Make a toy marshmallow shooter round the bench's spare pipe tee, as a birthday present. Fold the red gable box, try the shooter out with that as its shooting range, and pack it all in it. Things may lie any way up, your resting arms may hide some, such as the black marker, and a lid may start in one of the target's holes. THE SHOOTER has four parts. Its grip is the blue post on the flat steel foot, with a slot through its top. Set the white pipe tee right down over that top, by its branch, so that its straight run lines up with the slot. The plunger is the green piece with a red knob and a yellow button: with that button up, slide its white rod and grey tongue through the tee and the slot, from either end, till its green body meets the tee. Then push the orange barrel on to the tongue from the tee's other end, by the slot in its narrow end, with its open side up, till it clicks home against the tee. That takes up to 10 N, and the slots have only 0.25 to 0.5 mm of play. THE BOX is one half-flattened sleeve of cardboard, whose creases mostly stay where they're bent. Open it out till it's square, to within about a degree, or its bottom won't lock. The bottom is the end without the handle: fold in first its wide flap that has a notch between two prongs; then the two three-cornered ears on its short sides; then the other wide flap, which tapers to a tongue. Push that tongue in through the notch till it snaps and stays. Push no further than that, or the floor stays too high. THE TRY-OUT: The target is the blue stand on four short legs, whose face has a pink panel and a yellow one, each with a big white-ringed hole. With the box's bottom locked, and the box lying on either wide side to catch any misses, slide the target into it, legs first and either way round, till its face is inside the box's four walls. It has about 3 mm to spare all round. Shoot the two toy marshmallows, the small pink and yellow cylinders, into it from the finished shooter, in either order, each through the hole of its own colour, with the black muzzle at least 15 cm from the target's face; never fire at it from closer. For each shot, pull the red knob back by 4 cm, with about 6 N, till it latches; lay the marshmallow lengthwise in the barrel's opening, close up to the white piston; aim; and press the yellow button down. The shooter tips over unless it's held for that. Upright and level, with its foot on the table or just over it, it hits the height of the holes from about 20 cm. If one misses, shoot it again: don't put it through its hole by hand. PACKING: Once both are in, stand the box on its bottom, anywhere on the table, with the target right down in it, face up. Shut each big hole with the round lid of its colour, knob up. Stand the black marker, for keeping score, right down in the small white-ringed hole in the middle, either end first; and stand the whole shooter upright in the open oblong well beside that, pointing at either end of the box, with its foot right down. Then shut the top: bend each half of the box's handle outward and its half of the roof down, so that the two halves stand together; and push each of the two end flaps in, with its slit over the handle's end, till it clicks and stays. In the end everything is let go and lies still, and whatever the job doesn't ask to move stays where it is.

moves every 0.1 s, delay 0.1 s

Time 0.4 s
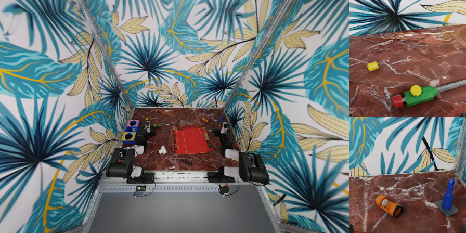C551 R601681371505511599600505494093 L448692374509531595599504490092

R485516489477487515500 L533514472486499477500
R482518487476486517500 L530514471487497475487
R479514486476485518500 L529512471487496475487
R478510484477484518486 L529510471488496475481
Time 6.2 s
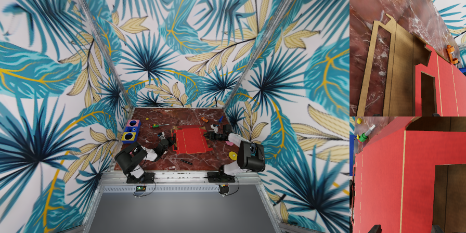C551 R570701354423553534559580509045 L498707352546541579558419508045

R494516501497502498500 L506493504503502500500
R496515501498502497500 L506493504502502500500
R498512500498502497500 L505494504502502500500
R500511500498502497500 L505494504502502500500
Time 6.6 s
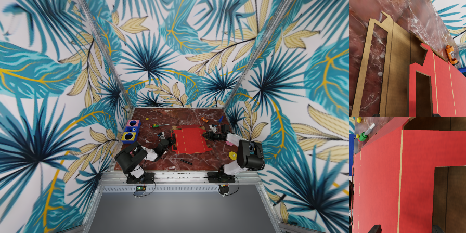C551 R568703355422553533559581509045 L498706352546541579558419508045

R501510499498502497500 L505494504502502500500
R501510498498502497500 L505494504502502500500
R501510498498502497500 L505494504502502500500
R501510498498502497500 L505495503
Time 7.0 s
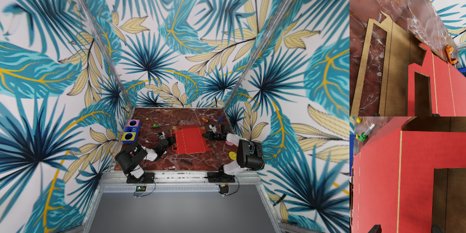C551 R568703355422553533559581509045 L498706353546540579558419508045

R501510498498502497500 L503497502
R501510498498502497500 L502499501
R501510498498502497500
R501508498499502497500
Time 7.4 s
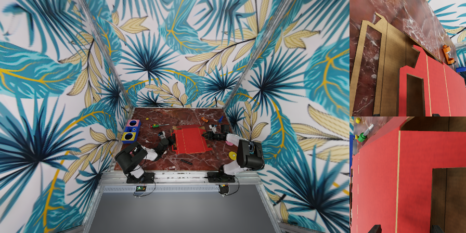C551 R568704355423554534559580508045 L499705353547539579558419506045

R501505499
R501502500
hold
hold
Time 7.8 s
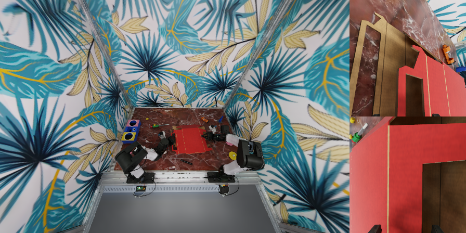C551 R568706355424556534561579506045 L499705353547539579558419506045

R500499500500500500476 L500500500500500500466
R500499500500500500476 L500500500500500500466
R500499500500500500488 L500500500500500500482
hold
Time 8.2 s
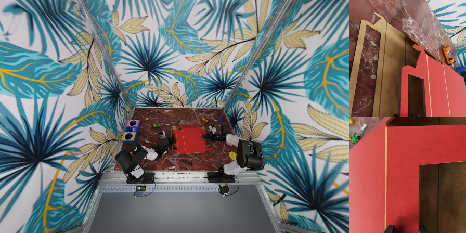C551 R568706355425556534561579506022 L499705354547539579558419506011

R499498500
R499498500
R499498500
R499498500
R498495499 L501493499
R498492499 L501486499
